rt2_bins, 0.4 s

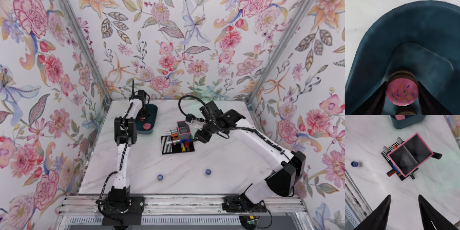R 286 -72 223, 29 31 -90, 85 -51 9, 55. L 554 281 27, 24 9 -97, 34 -94 0, 60. Camera -124 71 882, 63 -1 -77, 0 -100 1

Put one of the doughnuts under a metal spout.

0 128 128 128 128 128 128 106 128 130 128 128 128 128 101
